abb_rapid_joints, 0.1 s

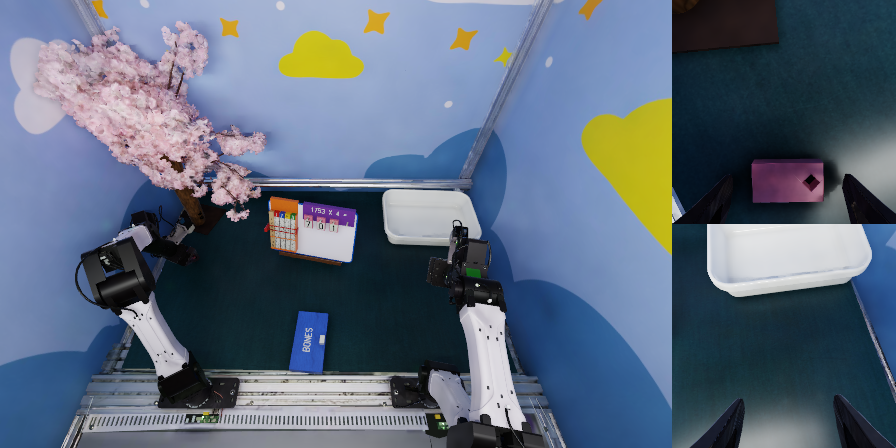R joints -10 54 54 -49 1 1, 264 -356 212, 65 -13 -75, -20 -98 0, 63. L joints 28 124 88 -39 19 50, 434 478 16, 38 -17 -91, -41 -91 0, 79. Camera -135 -51 894, 63 -1 -78, 0 -100 1
T_ROB_R: MoveAbsJ [-9.8,54.0,54.3,-49.1,1.1,0.6], vmax, fine, tool0;
T_ROB_R: g_MoveTo 62.9;
T_ROB_L: MoveAbsJ [28.3,124.5,88.1,-38.6,19.3,49.9], vmax, fine, tool0;
T_ROB_L: g_MoveTo 78.6;

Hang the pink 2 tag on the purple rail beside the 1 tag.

T_ROB_R: g_MoveTo 63.7;
T_ROB_L: MoveAbsJ [28.3,124.5,88.1,-38.5,19.3,49.9], vmax, fine, tool0;
T_ROB_L: g_MoveTo 75.6;
